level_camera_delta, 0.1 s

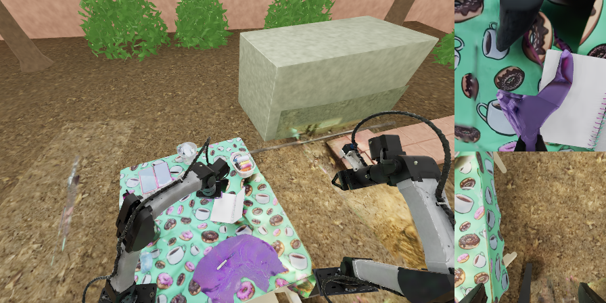R 408 589 373, -13 89 43, 97 3 22, 75. L -95 765 417, -4 97 24, 100 5 0, 8. Camera 875, -2 75 66, 100 2 0

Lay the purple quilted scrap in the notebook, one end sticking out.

R433533506512464507478 L517513480499498497492
